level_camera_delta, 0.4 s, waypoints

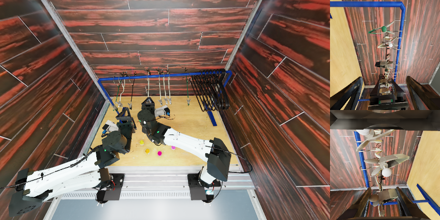R -93 441 408, -6 3 100, 0 100 -3, 54. L -197 446 321, -8 -3 100, 1 -100 -3, 90. Camera 796, 0 79 62, 100 0 0

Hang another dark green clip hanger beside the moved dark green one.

R500500500500500500488 L501491558499505499499
